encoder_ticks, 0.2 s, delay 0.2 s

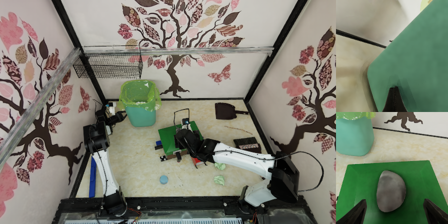R joints 56 87 64 -22 35 29, 306 -23 187, 79 15 -59, 20 -98 2, 83. L joints 20 141 84 42 64 -32, 570 350 71, 70 -70 -14, -43 -57 70, 0. Camera -124 62 889, 64 0 -76, -2 -100 -1
2688,3040,2771,1800,2448,2379,83,2277,3654,3004,2531,2779,1681,0

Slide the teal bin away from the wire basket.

2689,3045,2786,1802,2449,2379,82,2216,3634,2945,2604,2724,1639,0
